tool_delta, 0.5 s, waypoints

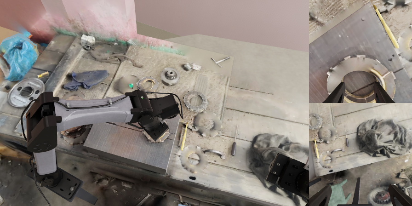R 338 538 126, 21 88 43, 89 2 -46, 92. L 6 744 342, 17 96 20, 67 4 -74, 48. Camera 861, 0 85 52, 100 0 0

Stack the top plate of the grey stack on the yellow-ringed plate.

R500500500 L498497508501498500520
